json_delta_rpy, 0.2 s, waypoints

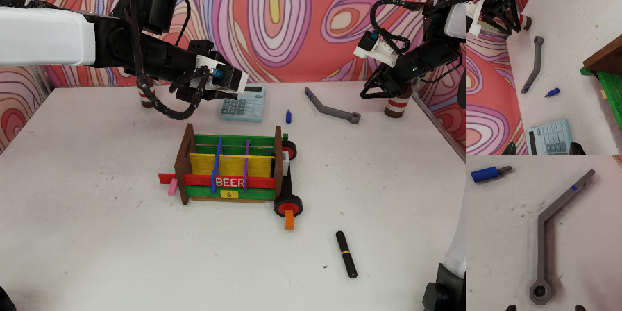R 529 -348 102, 42 51 -75, 85 -52 12, 36. L 371 -23 212, 34 -78 -52, -54 30 -79, 36. Camera -127 -34 495, 74 2 -68, 0 -100 -3

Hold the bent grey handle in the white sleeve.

{"right": {"position": {"x": 32.1, "y": 39.6, "z": -70.1}, "rotation": {"roll": -0.4, "pitch": 8.1, "yaw": 0.2}, "grip": 0.39}, "left": {"position": {"x": 0.2, "y": -0.2, "z": -0.3}, "rotation": {"roll": 0.3, "pitch": 0.1, "yaw": -0.3}}}
